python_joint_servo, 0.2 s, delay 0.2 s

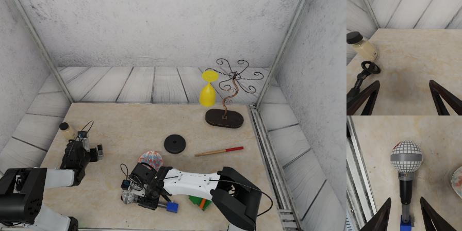R joints 65 99 63 -35 -6 -15, 149 38 63, 6 33 -94, 98 -18 0, 58. L joints 2 89 25 34 -7 -1, 382 336 76, 85 14 -50, 13 -99 -5, 96. Camera -131 -80 895, 66 2 -75, 2 -100 -1
right.servo_j([1.126, 1.730, 1.096, -0.610, -0.096, -0.261])
right.gripper.move(0.058)
left.servo_j([0.027, 1.560, 0.429, 0.592, -0.123, -0.013])
left.gripper.move(0.096)

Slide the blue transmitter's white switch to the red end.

right.servo_j([1.133, 1.789, 1.038, -0.467, -0.086, -0.228])
